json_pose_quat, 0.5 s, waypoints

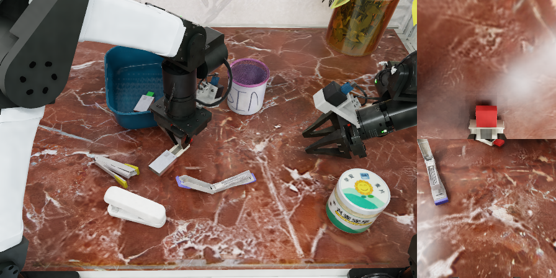R 276 -192 49, 5 85 -53, 100 -6 0, 38. L 297 61 21, -1 1 -100, -64 -77 0, 15. Camera -164 24 571, 65 -2 -76, -1 -100 2
{"right": {"position": [0.276, -0.192, 0.049], "rotation": [0.335, -0.637, -0.599, -0.352], "gripper": 0.038}, "left": {"position": [0.297, 0.061, 0.021], "rotation": [0.004, -0.940, 0.340, 0.009], "gripper": 0.015}}

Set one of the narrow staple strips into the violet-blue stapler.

{"right": {"rotation": [0.334, -0.636, -0.600, -0.352]}, "left": {"position": [0.296, 0.062, 0.018], "rotation": [0.005, -0.940, 0.341, 0.010], "gripper": 0.014}}
